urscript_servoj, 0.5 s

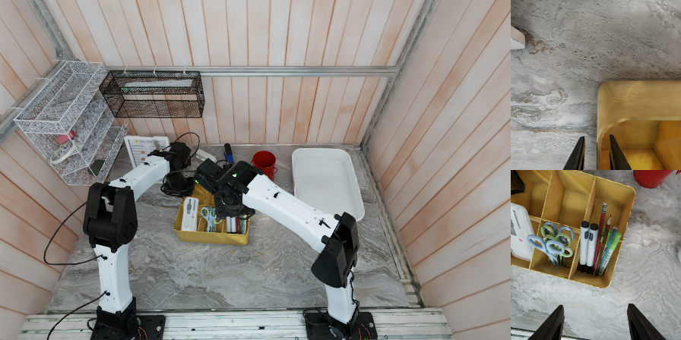R joints 55 109 113 -79 16 42, 275 -3 212, 35 5 -94, 17 -99 2, 60. L joints -14 122 98 -57 -1 -9, 433 200 57, 15 -2 -99, -9 -100 0, 23. Camera -124 -59 878, 64 -1 -77, -1 -100 0
servoj([0.9520, 1.9095, 1.9702, -1.3785, 0.2814, 0.7360]) # right
rq_move(94) # right
servoj([-0.2422, 2.1277, 1.7133, -1.0003, -0.0160, -0.1609]) # left
rq_move(192) # left

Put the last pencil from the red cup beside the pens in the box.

servoj([0.9521, 1.9095, 1.9718, -1.3785, 0.2814, 0.7360]) # right
rq_move(93) # right
servoj([-0.2542, 1.9938, 1.8655, -1.1821, -0.0348, -0.1694]) # left
rq_move(138) # left
